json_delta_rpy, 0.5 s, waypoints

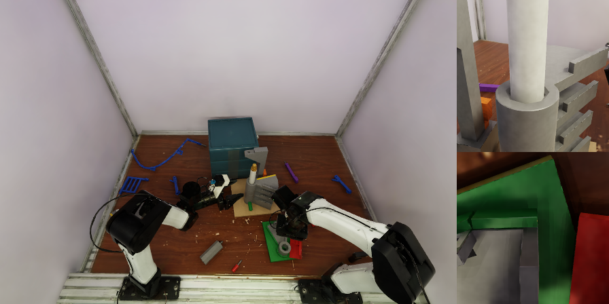R 178 -183 48, 1 0 -100, -22 -98 0, 37. L 314 9 149, 38 -92 -3, -92 -38 1, 63. Camera -110 35 874, 64 1 -77, 2 -100 0

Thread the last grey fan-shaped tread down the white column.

{"right": {"position": {"x": -0.8, "y": -0.2, "z": 2.3}, "rotation": {"roll": 0.1, "pitch": 0.5, "yaw": 0.0}, "grip": 0.00}, "left": {"position": {"x": 0.0, "y": -0.1, "z": 0.0}, "rotation": {"roll": -0.1, "pitch": -0.1, "yaw": 0.0}, "grip": 0.65}}
